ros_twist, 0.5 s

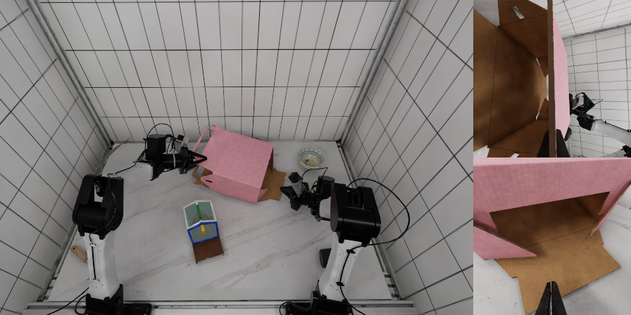R 434 -247 45, 61 69 -38, 76 -65 4, 0. L 502 74 161, 31 -90 -30, -9 -35 93, 3. Camera -130 -64 898, 66 1 -75, 0 -100 -1

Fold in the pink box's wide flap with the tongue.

right_twist: {linear: {x: -0.005, y: 0.000, z: -0.004}, angular: {x: -0.01, y: 0.02, z: 0.00}}
right_gripper: {position: 0.000}
left_twist: {linear: {x: 0.018, y: 0.050, z: -0.076}, angular: {x: -0.33, y: 0.09, z: 0.00}}
left_gripper: {position: 0.000}
